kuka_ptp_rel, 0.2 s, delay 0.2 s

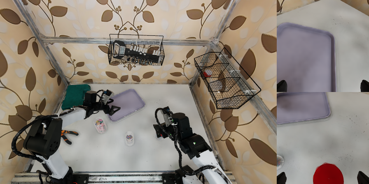R joints 20 48 46 -40 -2 0, 251 -203 205, 68 31 -66, 39 -92 -2, 94. L joints -14 105 62 6 42 12, 429 87 126, 41 -79 -46, -80 -55 23, 98. Camera -61 -50 850, 64 -3 -77, -1 -100 2

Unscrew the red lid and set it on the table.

R: PTP_REL {A1 0.35, A2 -0.13, A3 -0.04, A4 0.23, A5 0.16, A6 0.34}
R: GRIP(93.3)
L: PTP_REL {A1 -5.00, A2 4.74, A3 3.10, A4 2.74, A5 5.00, A6 3.25}
